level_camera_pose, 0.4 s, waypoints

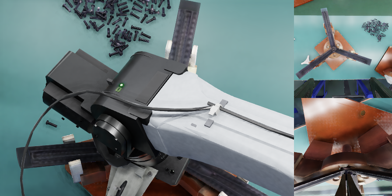R 22 738 307, 16 95 28, -88 1 48, 5. L -313 521 422, 9 88 47, 99 -2 -15, 92. Camera 836, 1 89 46, 100 -1 0
R505684327516595528412501548005 L422630355509588547599498485092

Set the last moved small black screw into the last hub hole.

R505685326520592535412501548000
